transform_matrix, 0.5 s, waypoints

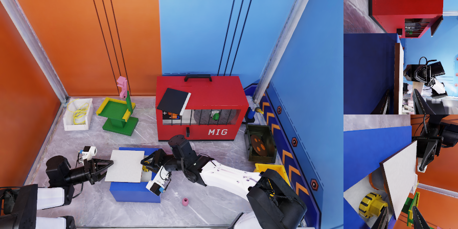R 231 35 159, 18 88 -45, 9 44 89, 35. L 237 176 139, 38 -92 -7, 2 -7 100, 34. Camera -127 -58 873, 65 -1 -76, -1 -100 0
right matrix: -0.980 0.087 0.179 0.231 0.199 0.438 0.877 0.035 -0.002 0.895 -0.446 0.159; gripper: 0.035
left matrix: 0.926 0.016 0.378 0.237 0.378 -0.068 -0.923 0.176 0.011 0.998 -0.069 0.139; gripper: 0.034

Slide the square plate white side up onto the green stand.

right matrix: -0.978 0.079 0.192 0.233 0.207 0.442 0.873 0.036 -0.016 0.894 -0.449 0.158
left matrix: 0.926 0.017 0.378 0.237 0.378 -0.068 -0.923 0.176 0.010 0.998 -0.069 0.139; gripper: 0.035
